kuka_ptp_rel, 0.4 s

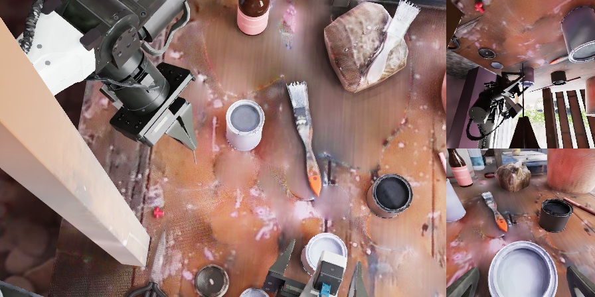R joints 71 98 13 41 63 41, 222 -130 45, 95 0 -32, 1 -100 1, 93. L joints -21 104 92 -77 38 -94, 283 92 185, -21 -59 -78, 95 -30 -2, 0. Camera 68 -33 980, 27 10 -96, 34 -94 0

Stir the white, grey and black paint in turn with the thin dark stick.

R: PTP_REL {A1 0.00, A2 0.00, A3 -0.03, A4 0.04, A5 0.00, A6 -0.06}
R: GRIP(44.9)
L: GRIP(0.0)
